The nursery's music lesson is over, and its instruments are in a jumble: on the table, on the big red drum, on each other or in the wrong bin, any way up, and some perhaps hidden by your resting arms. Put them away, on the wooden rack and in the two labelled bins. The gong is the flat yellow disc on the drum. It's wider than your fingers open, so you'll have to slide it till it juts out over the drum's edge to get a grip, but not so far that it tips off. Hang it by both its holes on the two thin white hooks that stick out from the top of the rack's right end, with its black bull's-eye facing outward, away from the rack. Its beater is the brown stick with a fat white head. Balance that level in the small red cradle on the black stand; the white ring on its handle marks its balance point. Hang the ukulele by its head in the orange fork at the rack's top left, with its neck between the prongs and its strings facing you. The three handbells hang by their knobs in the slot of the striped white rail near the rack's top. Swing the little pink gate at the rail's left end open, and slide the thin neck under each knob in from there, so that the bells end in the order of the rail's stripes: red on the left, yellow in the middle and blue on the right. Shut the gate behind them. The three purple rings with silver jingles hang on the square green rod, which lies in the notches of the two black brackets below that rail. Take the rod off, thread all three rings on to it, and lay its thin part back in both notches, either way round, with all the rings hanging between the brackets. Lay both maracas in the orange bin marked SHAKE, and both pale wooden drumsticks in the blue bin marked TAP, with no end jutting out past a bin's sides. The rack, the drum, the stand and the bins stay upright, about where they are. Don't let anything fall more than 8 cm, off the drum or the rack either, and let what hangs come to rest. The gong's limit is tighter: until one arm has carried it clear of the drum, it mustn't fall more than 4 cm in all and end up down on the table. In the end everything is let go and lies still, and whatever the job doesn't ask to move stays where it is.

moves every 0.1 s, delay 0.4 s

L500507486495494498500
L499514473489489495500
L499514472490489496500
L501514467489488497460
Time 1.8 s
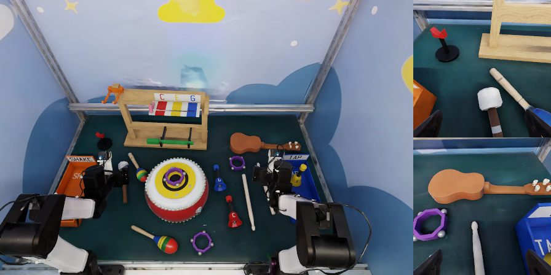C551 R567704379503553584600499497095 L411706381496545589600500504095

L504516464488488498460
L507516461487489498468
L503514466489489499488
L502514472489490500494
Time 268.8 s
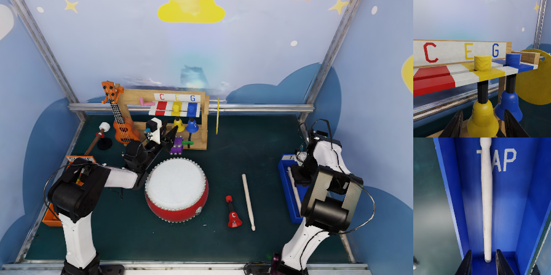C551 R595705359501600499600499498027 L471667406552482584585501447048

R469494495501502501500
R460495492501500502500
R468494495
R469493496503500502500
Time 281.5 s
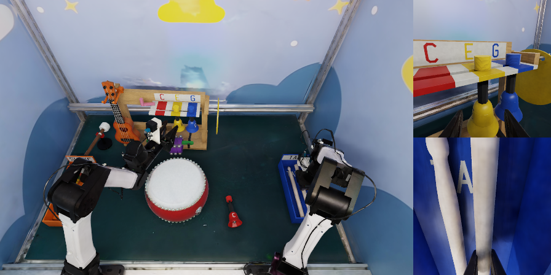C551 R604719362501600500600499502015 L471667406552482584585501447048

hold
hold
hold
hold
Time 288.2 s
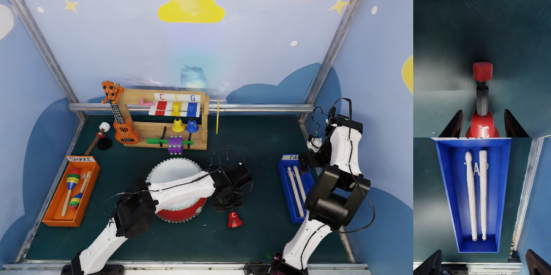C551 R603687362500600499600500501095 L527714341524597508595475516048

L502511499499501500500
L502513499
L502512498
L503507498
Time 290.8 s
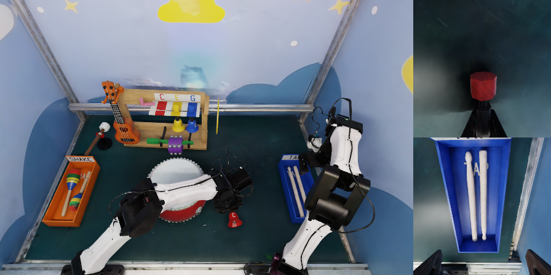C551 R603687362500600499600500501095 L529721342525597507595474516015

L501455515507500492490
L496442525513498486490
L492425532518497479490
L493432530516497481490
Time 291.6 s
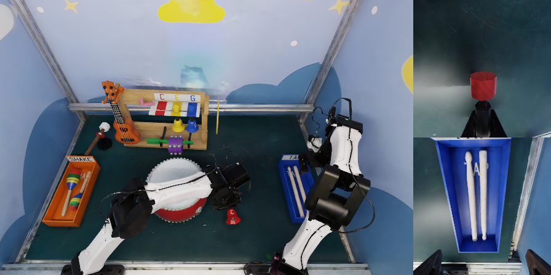C551 R603687362500600499600500501095 L526710343530595512594469514015

L484434540519494476490
L481434540522495475490
L469435541524495475490
L466434542526495476490
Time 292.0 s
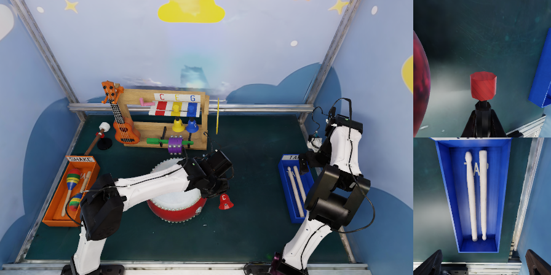C551 R603687362500600499600500501095 L518698352543587525587453514015

L471434540527496478490
L477438533527499481490
L476444529527499484490
L470447529529499487490
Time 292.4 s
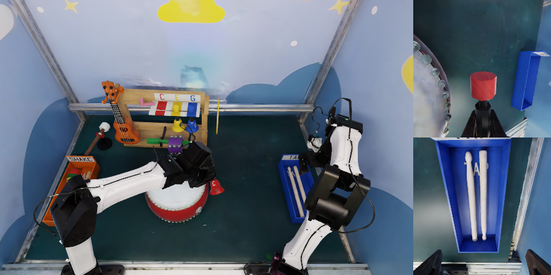C551 R603687362500600499600500501095 L511689360552577537579440513015

L471450526528499488490
L469449525530499491490
L467448525532498492490
L472451520529499493490
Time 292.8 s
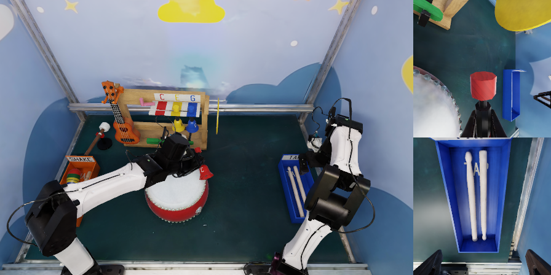C551 R603687362500600499600500501095 L499679372559560554570429503015

L469451520530498495490
L466450520532497497490
L471453516529498497490
L467452516530497498490
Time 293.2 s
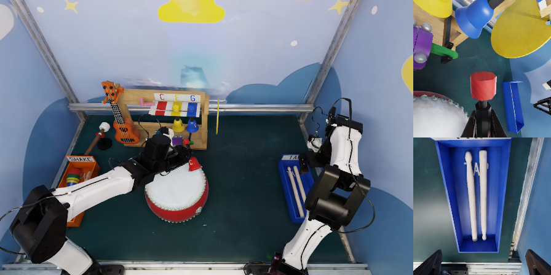C551 R603687362500600499600500501095 L490676378558549564569428493015

L465451517532496500490
L471454512528497499490
L468453513530495501490
L465452513532495503490
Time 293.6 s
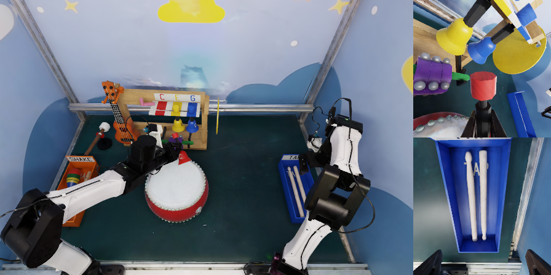C551 R603687362500600499600500501095 L480673383555538574571432483015

L457453514535493506490
L454453515535492508490
L458453514536492510490
L461455514535492511490
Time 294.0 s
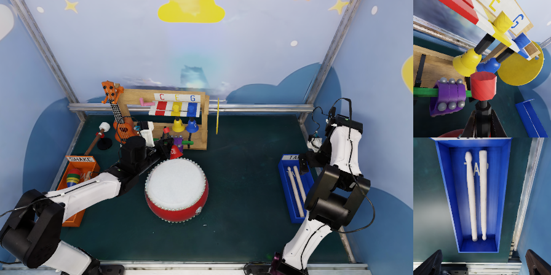C551 R603687362500600499600500501095 L471671388551528581575439474015

L463462515533492513490
L464465514532492515490
L469468515530492516490
L474469513528494516490
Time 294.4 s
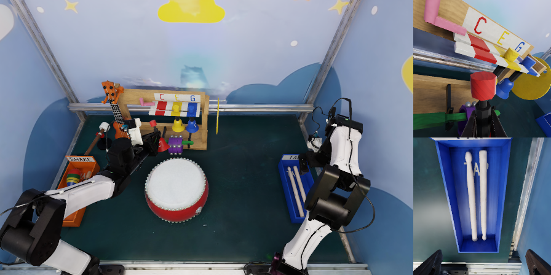C551 R603687362500600499600500501095 L457666395541511590583456467015

L482469508524496512490
L487467507522497510490
L491463507521498508490
L492464508520499507490
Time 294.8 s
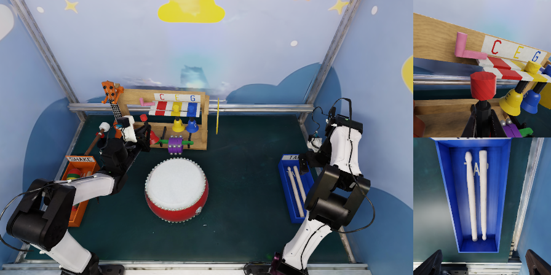C551 R603687362500600499600500501095 L448666402533500594592476468015

L492466507518499506490
L492468504516499504490
L494470503514500503490
L495471503513500502490
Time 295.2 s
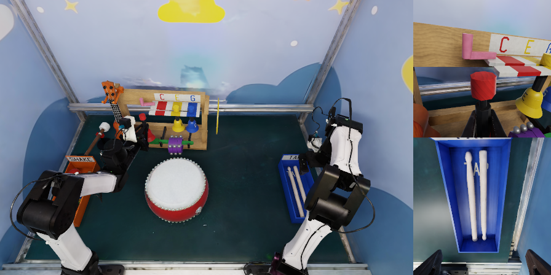C551 R603687362500600499600500501095 L445668406531495595595491469015

L494473503513500501490
L494472501512500500490
L494471499512500499490
L494468498512500499490
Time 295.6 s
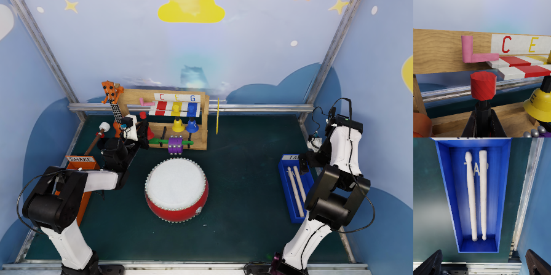C551 R603687362500600499600500501095 L444668408530494595595497470015

L494467497512501498490
L494468497512501498490
L494468497512500498490
L495470497511500498490
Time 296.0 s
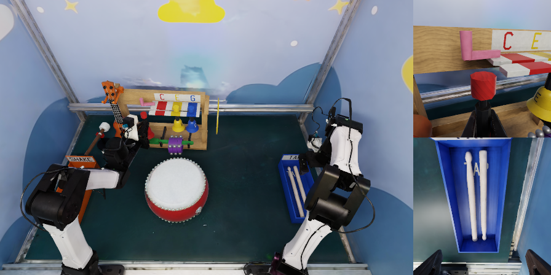C551 R603687362500600499600500501095 L444669410530494595595499470015

L498475497509500499490
L499482497506501499490
L499487497504500499490
L499491498
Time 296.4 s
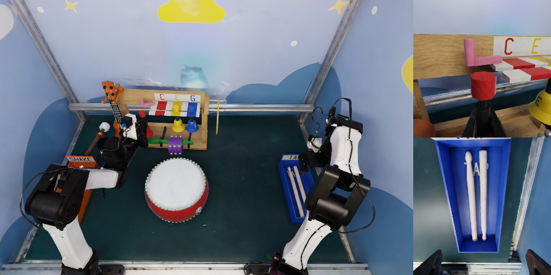C551 R603687362500600499600500501095 L443667410530491595595500470015

L500494498
L500498499
hold
L500503500
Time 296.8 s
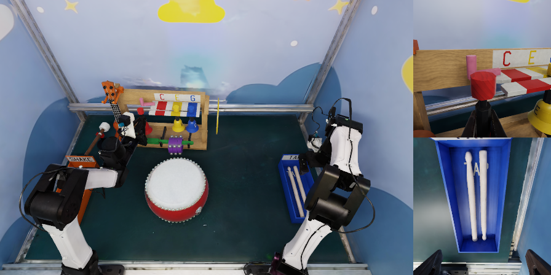C551 R603687362500600499600500501095 L443662410531484594595501469015

L500503500
L500503500
L500503500
L501503500
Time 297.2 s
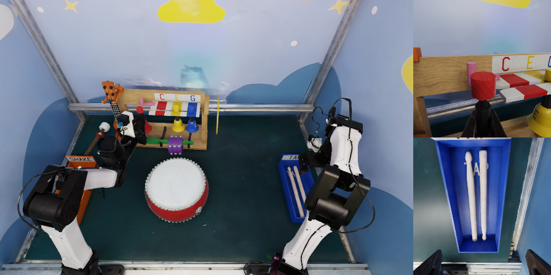C551 R603687362500600499600500501095 L443661409531482594595501469015

L501503500
L501503500
L501503500
L504504505
L507504509
L507504514
L508507518
L509514518496500501490
L510518516495500501490
L507517511496500501490
L507515509497500500490
L507515509497500500490
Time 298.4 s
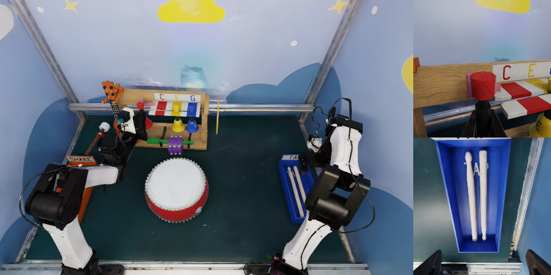C551 R603687362500600499600500501095 L444657412530480593595501469015

L509513508
L510512507
L510513505
L510515505497500501490
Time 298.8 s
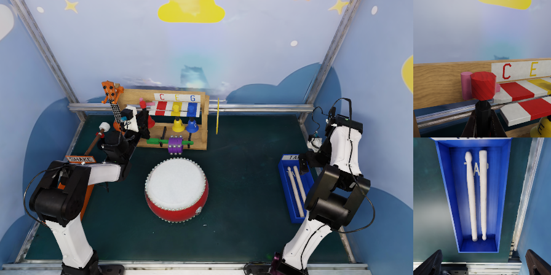C551 R603687362500600499600500501095 L445659414531481593595501469015

L509515505497500501490
L509515505497501501490
L509514505497501501490
L509514504497502501490
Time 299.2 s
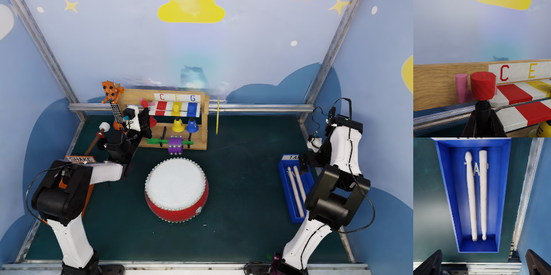C551 R603687362500600499600500501095 L447658415530481593595501469015

L509514504497502501490
L509515504497502501490
L509513503497502501490
L508509501498502501490
